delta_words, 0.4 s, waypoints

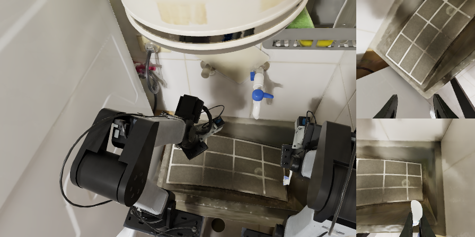R 254 741 350, 12 81 57, 98 0 -20, 10. L -52 723 397, 9 94 34, 47 26 -85, 50. Camera 969, -12 82 57, 99 14 0

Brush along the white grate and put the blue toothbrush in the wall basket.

R right 1 up 56 near 6 tipaway 6 tipright 1 close 10 L right 3 down 43 near 15 tipnear 3 cw 8 tipleft 8 open 2
